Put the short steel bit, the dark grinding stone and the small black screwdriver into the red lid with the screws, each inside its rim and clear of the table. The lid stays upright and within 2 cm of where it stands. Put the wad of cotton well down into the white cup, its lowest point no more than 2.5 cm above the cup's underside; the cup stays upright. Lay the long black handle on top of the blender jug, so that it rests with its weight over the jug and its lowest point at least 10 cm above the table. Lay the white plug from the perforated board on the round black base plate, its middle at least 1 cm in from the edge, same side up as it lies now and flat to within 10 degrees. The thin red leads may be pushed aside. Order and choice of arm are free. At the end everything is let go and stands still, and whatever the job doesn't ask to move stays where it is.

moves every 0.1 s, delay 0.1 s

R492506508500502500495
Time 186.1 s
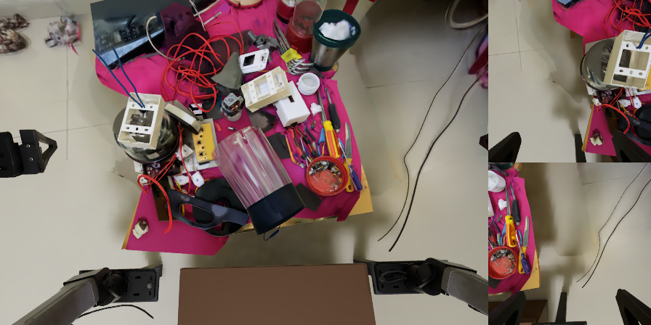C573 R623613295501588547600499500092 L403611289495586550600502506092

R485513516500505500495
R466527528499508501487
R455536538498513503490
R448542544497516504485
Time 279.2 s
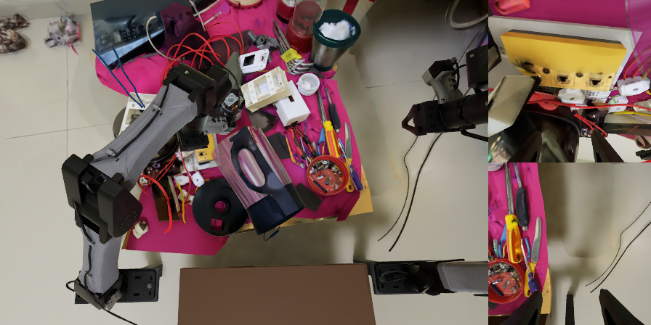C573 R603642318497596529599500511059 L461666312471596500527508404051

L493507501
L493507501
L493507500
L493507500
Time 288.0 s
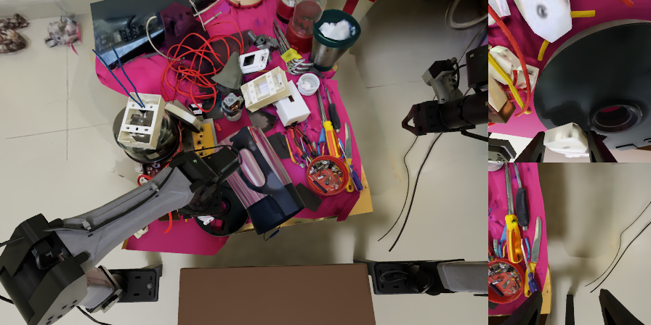C573 R603642318497596529599500511059 L474677265495598481599507511043

L502504485493500502500
L501504485492500502500
L501503487493500502500
L499501491495499502500
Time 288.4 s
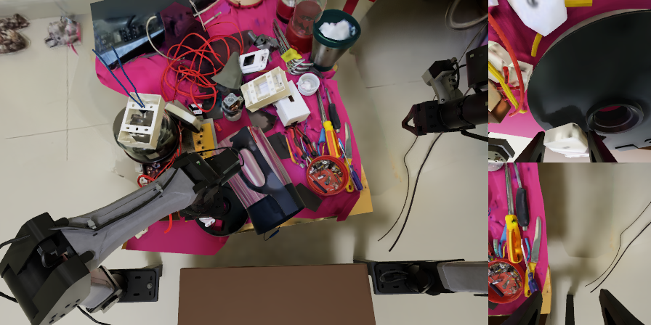C573 R603642318497596529599500511059 L475679264495597478599508511043

L497499493497499502500
L497497496
L498498498
L498498499
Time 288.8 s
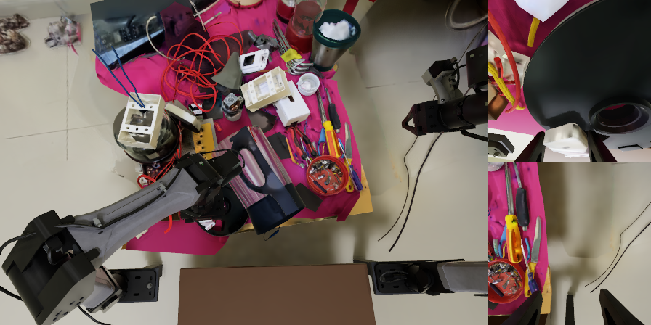C573 R603642318497596529599500511059 L474679262493597475599510512043

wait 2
L501499502
L501499502
L501499502
L501499502
L501499502
L501499502
L501499502
L501499501500500499514
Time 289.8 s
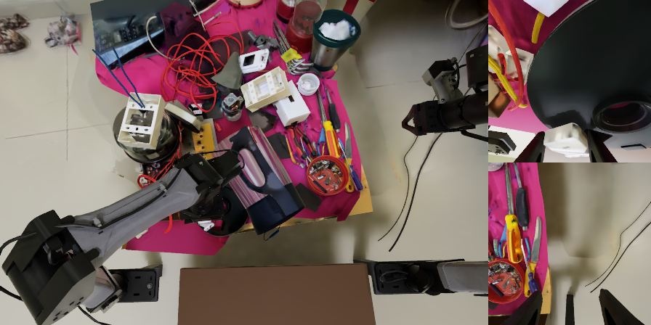C573 R603642318497596529599500511059 L474679261493596474599510512043

L501499502500500499511
L501499501500500499506
hold
hold
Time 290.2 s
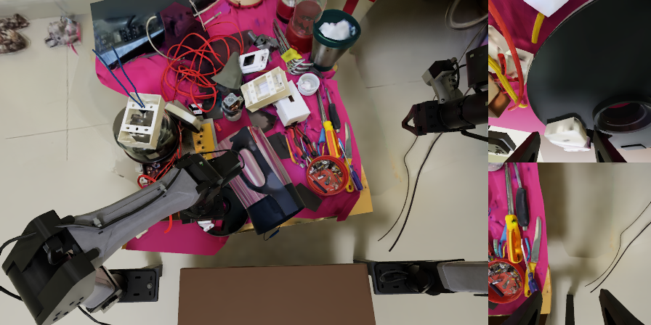C573 R603642318497596529599500511059 L474679262493596475599510512054

hold
L502478502502500498500
L503457503503501496500
L485445502506504496500
L464441498509508497500
L447446496511511499505
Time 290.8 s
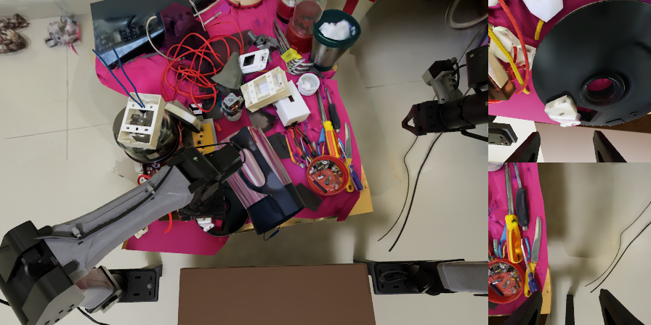C573 R603642318497596529599500511059 L474665263499598480599503510054

L441452500512513500505
L451467502510513501500
L464478504509512501500
L478497502504509504500
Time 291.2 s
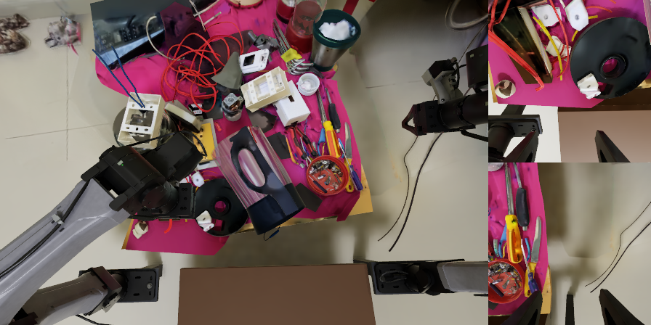C573 R603642318497596529599500511059 L461650264503600492600497502058

L487509502500507505500
L491511501500504505500
L492510501499503504500
L492510501499502504500
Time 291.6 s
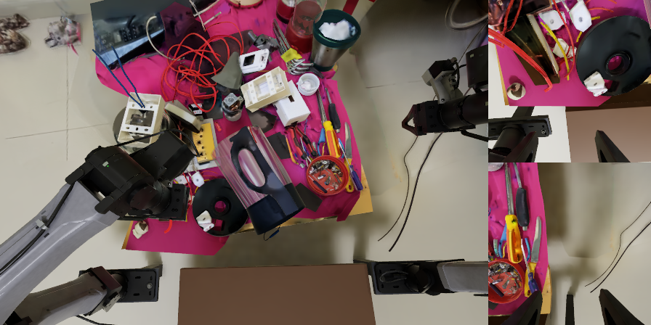C573 R603642318497596529599500511059 L460650264502600493600498497058

L492510501500501504500
L492510501500501504500
L492510501500501504500
L495507502
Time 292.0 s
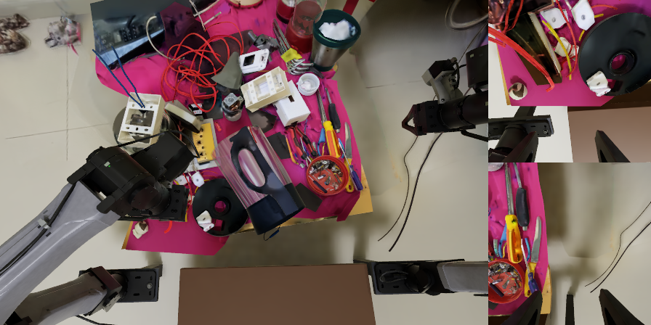C573 R603642318497596529599500511059 L458651263500600492600500496058

L498504503
L500503503
L501502503
L502501503
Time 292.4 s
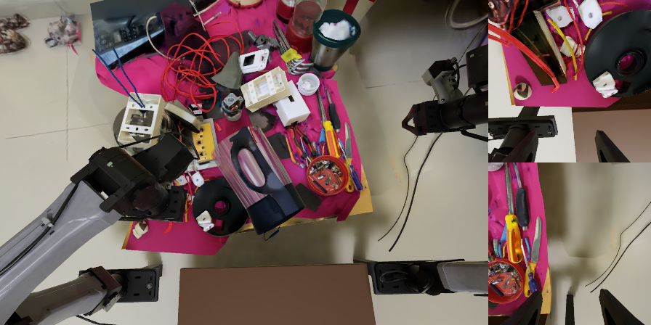C573 R603642318497596529599500511059 L457652264498600492600502495058

L502500503
L502500502
hold
hold
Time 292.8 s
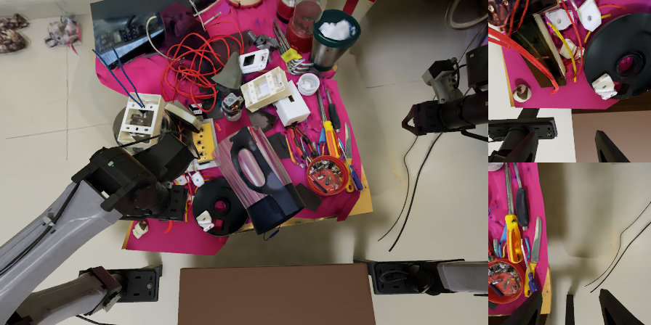C573 R603642318497596529599500511059 L458652264498600493600502495058

hold
hold
hold
hold
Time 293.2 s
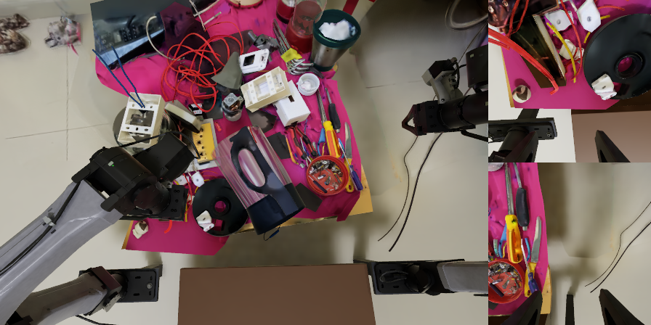C573 R603642318497596529599500511059 L458652264498600493600501495058

hold
hold
hold
hold
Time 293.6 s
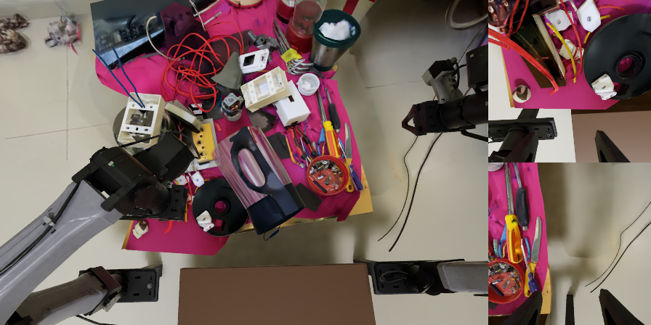C573 R603642318497596529599500511059 L458652264498600493600501495058

hold
hold
hold
hold
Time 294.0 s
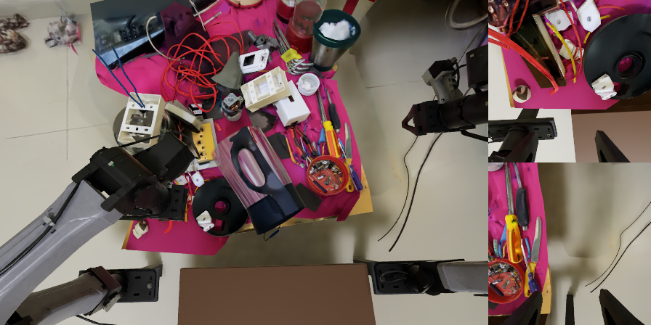C573 R603642318497596529599500511059 L458652264498600493600501495058

done
